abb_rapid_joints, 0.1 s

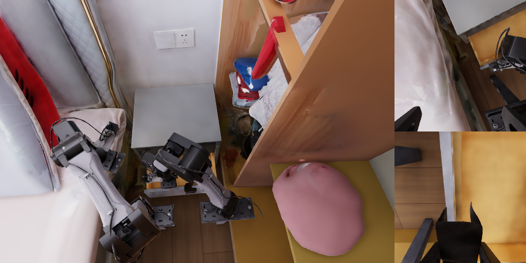R joints 54 119 50 -22 1 -36, 166 75 -102, -1 -2 -100, 100 0 -1, 42. L joints 35 63 69 -79 12 59, 185 255 207, 33 0 -95, -40 -91 -14, 91. Camera -111 -44 903, 47 -2 -88, -8 -100 -2
T_ROB_R: MoveAbsJ [54.2,119.0,50.4,-21.6,1.0,-35.8], vmax, fine, tool0;
T_ROB_R: g_MoveTo 42.4;
T_ROB_L: MoveAbsJ [35.5,63.0,68.9,-79.4,11.6,59.2], vmax, fine, tool0;
T_ROB_L: g_MoveTo 90.6;

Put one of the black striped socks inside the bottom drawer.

T_ROB_R: MoveAbsJ [51.1,120.7,52.0,-17.6,5.7,-39.3], vmax, fine, tool0;
T_ROB_R: g_MoveTo 0.0;
T_ROB_L: g_MoveTo 92.0;
